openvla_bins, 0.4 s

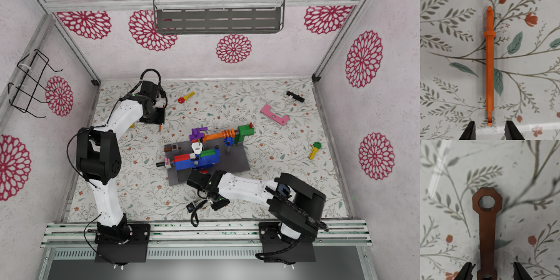R 20 234 867, -2 42 91, -47 -80 36, 33. L -237 -91 983, 3 14 99, 100 4 -4, 28. Camera 905, -2 -44 -90

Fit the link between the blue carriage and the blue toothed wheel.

128 128 128 128 129 128 93 128 128 128 128 128 128 74
